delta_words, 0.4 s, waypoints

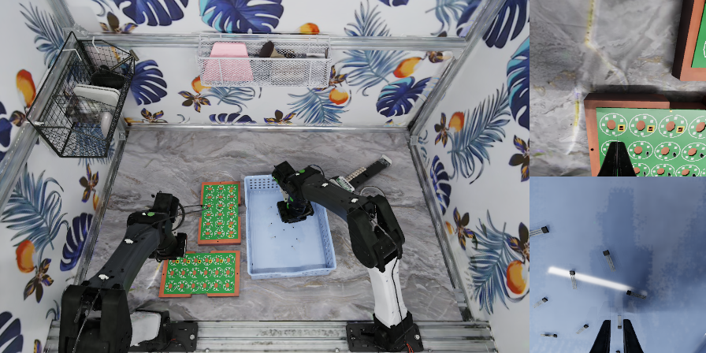R 108 952 456, -3 100 1, 97 3 26, 12. L -249 911 325, -3 100 8, 100 2 2, 2. Camera 981, 2 84 55, 100 -2 0

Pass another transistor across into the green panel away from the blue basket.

R down 3 near 4 tipright 1 close 1 L right 2 down 5 near 8 tipnear 1 tipright 1 close 2
